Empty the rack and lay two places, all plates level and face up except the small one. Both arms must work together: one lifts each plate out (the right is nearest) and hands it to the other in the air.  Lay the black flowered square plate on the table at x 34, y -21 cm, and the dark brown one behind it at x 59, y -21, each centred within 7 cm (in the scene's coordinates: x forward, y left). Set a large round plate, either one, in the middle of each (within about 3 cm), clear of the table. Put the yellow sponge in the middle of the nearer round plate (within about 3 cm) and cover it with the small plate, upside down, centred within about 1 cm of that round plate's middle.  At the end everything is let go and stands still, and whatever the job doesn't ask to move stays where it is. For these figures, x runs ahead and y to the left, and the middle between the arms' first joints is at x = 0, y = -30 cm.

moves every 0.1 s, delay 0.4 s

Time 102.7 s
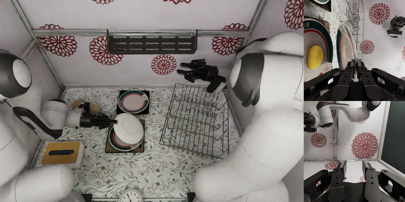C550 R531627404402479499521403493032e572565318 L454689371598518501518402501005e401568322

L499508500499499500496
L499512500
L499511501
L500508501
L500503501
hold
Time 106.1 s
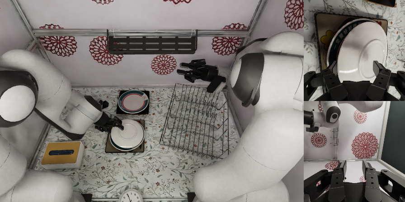C550 R531627404402479499521403493032e572565318 L453709371549587501587451502068e418561306

hold
hold
hold
L500501500
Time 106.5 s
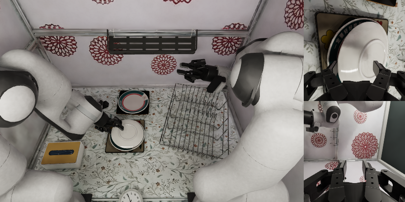C550 R531627404402479499521403493032e572565318 L453709371549587501587451502068e418561306

L499501500
L497502500
L496503500
L494503500
L494502500
L491496500
L488490499
L483474498500500500508
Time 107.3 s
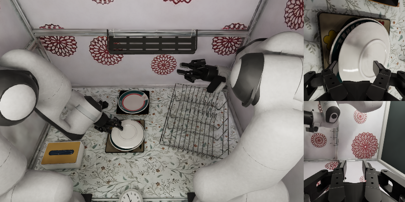C550 R531627404402479499521403493032e572565318 L452710371548588500588452502068e417561306

L481463497500500500508
L481456496499500500515
L481456496499501499508
L487470497499501500507
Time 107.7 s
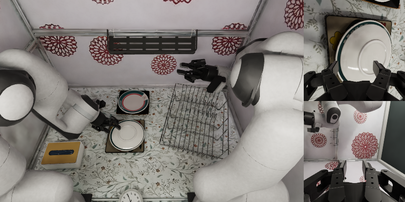C550 R531627404402479499521403493032e572565318 L448708372548588501588452502069e416560303

L492482497
L498497497
hold
hold
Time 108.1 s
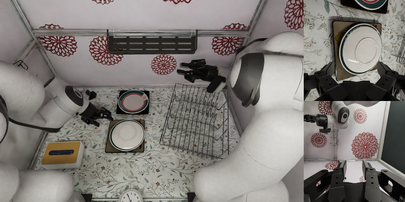C550 R531627404402479499521403493032e572565318 L441692371548588501588452501085e414557286

hold
hold
hold
hold
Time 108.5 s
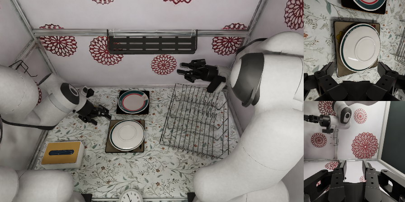C550 R531627404402479499521403493032e572565318 L440688371548588500588452501085e414557281

hold
hold
hold
hold
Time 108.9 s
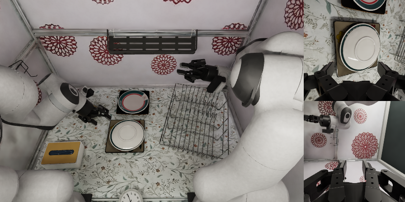C550 R531627404402479499521403493032e572565318 L439687371548588500588452502085e414557281

hold
hold
hold
hold
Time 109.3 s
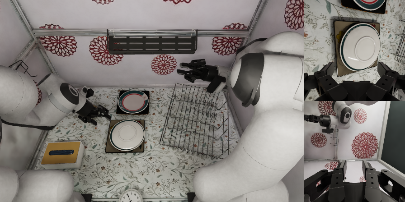C550 R531627404402479499521403493032e572565318 L439687371548588500588452501085e414557281

done
